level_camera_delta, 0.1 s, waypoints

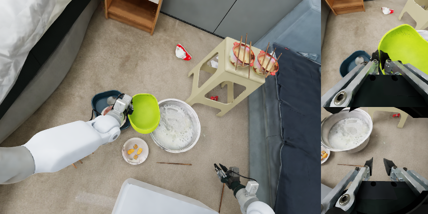R 545 818 29, -4 76 65, 100 3 2, 32. L 43 783 349, 32 64 70, 91 0 -41, 7. Camera 1025, 24 90 38, 97 -26 0

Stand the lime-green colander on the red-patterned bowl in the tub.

R539526408492516500502 L405512502500487500493
